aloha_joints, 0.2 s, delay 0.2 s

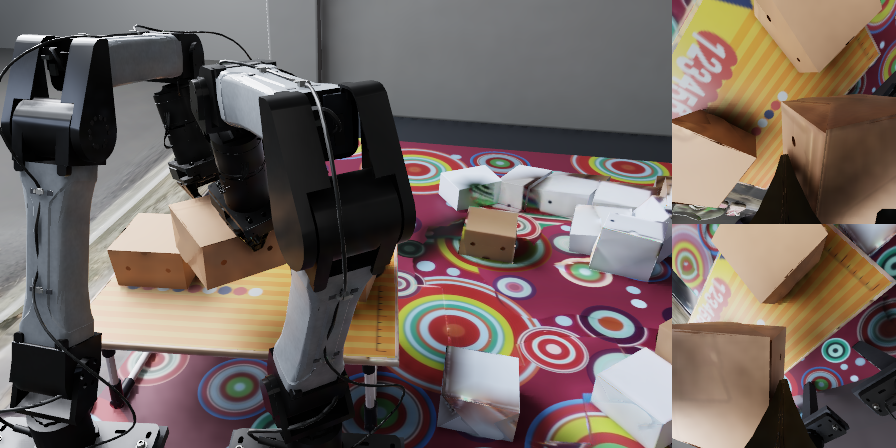R joints 29 71 63 -68 8 80, 222 -48 165, 28 -1 -96, -75 -63 -21, 0. L joints -10 112 103 -86 16 44, 334 39 150, -14 -25 -96, -78 -56 26, 0. Camera -430 -195 579, 86 5 -50, 6 -100 0
[-0.180, 1.957, 1.790, -1.503, 0.277, 0.767, 0.00, 0.512, 1.236, 1.104, -1.195, 0.148, 1.388, 0.00]

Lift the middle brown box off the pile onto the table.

[-0.173, 1.925, 1.533, -1.296, 0.340, 0.861, 0.00, 0.590, 1.218, 0.839, -0.935, 0.191, 1.551, 0.00]
